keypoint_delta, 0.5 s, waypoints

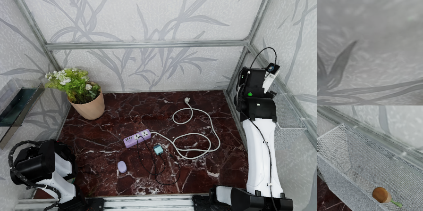R 385 460 458, 70 39 60, 66 -3 -75, 55. L -591 763 388, -92 7 40, -8 -100 0, 60. Camera 896, -1 76 65, 100 1 0

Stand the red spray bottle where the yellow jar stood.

R500500500497500504503500497 L498499499497469498503532498
